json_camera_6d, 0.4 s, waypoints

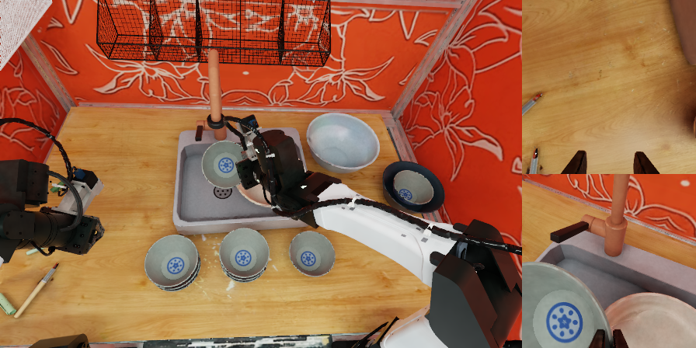R -35 -45 667, -44 -37 82, 87 -41 28, 7. L -351 118 584, 2 21 98, 97 21 -7, 34. Camera 717, 7 -56 -83
{"right": {"position": [-0.035, -0.045, 0.667], "rotation": [-0.230, -0.834, -0.501, 0.867, -0.409, 0.284], "gripper": 0.007}, "left": {"position": [-0.351, 0.118, 0.584], "rotation": [0.222, -0.955, 0.195, 0.975, 0.212, -0.069], "gripper": 0.034}}

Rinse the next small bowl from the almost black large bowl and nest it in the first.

{"right": {"position": [-0.033, -0.058, 0.644], "rotation": [-0.202, -0.558, -0.805, 0.880, -0.465, 0.101], "gripper": 0.000}, "left": {"position": [-0.351, 0.118, 0.584], "rotation": [0.221, -0.956, 0.195, 0.975, 0.212, -0.069], "gripper": 0.034}}
